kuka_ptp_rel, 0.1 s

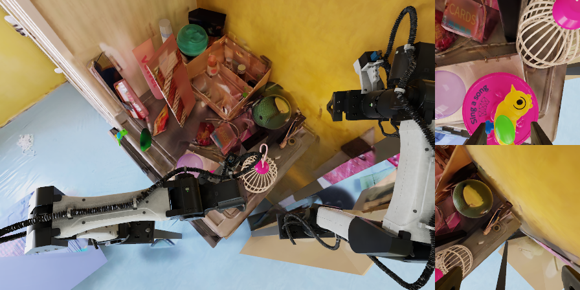R joints -12 76 98 -84 -7 -12, 272 -346 314, 49 3 -87, 4 -100 -1, 94. L joints -81 87 71 -54 -20 -41, 111 -13 160, 39 -26 -88, -58 -81 -1, 40. Camera -35 -1 849, 36 -1 -93, -3 -100 0

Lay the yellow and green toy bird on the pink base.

L: PTP_REL {A1 -0.07, A2 0.13, A3 -0.38, A4 0.43, A5 -0.03, A6 -0.11}
L: GRIP(0.0)
